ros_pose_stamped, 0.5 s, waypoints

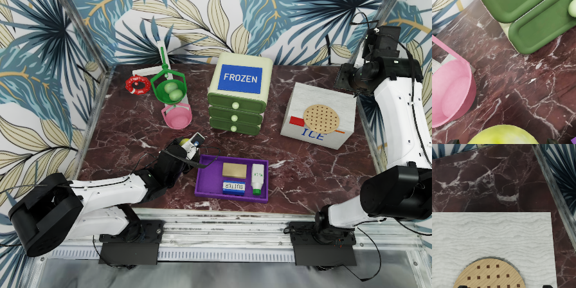R 388 -369 287, 60 -19 -77, -30 -95 -1, 50. L 273 132 100, 85 -22 -48, -46 -74 -49, 58. Camera -127 11 844, 48 3 -88, 1 -100 -2
right_pose: {position: {x: 0.3883, y: -0.3692, z: 0.2874}, orientation: {x: 0.931, y: -0.146, z: 0.333, w: 0.048}}
right_gripper: {position: 0.0496}
left_pose: {position: {x: 0.2731, y: 0.1316, z: 0.0999}, orientation: {x: -0.784, y: 0.351, z: -0.505, w: 0.084}}
left_gripper: {position: 0.0576}

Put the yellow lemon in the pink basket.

right_pose: {position: {x: 0.3882, y: -0.3691, z: 0.2874}, orientation: {x: 0.931, y: -0.146, z: 0.333, w: 0.048}}
right_gripper: {position: 0.0501}
left_pose: {position: {x: 0.2970, y: 0.1522, z: 0.1353}, orientation: {x: -0.777, y: 0.058, z: -0.622, w: 0.078}}
left_gripper: {position: 0.0549}
